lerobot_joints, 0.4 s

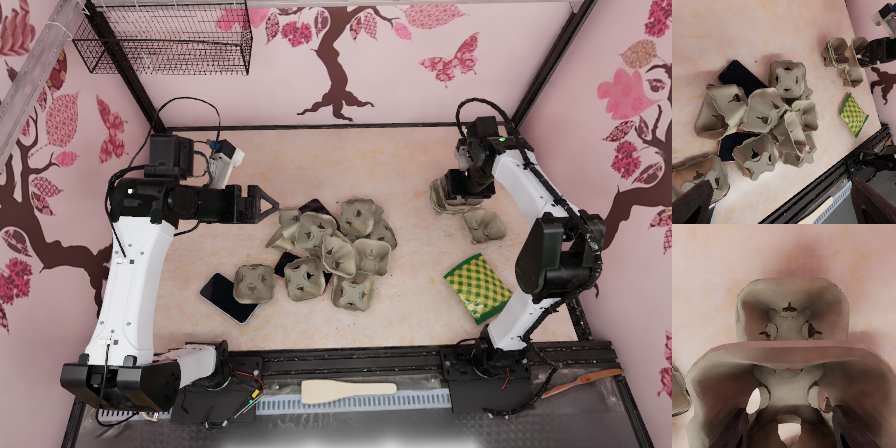R joints 2 103 86 -59 0 2, 389 -292 131, 24 0 -97, 0 -100 0, 55. L joints -3 72 85 -73 35 -2, 263 187 301, 36 -60 -72, -32 -80 51, 92. Camera -126 47 917, 49 -2 -87, -4 -100 0
{"right_j1.pos": 2.1, "right_j2.pos": 102.7, "right_j3.pos": 85.8, "right_j4.pos": -58.7, "right_j5.pos": 0.2, "right_j6.pos": 1.7, "right_grip.pos": 59, "left_j1.pos": -3.5, "left_j2.pos": 72.5, "left_j3.pos": 85.0, "left_j4.pos": -72.9, "left_j5.pos": 35.0, "left_j6.pos": -1.8, "left_grip.pos": 99}

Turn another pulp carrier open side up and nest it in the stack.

{"right_j1.pos": 1.8, "right_j2.pos": 101.8, "right_j3.pos": 86.0, "right_j4.pos": -60.4, "right_j5.pos": 0.4, "right_j6.pos": 1.6, "right_grip.pos": 71, "left_j1.pos": -3.5, "left_j2.pos": 72.5, "left_j3.pos": 85.0, "left_j4.pos": -72.9, "left_j5.pos": 35.0, "left_j6.pos": -1.8, "left_grip.pos": 99}
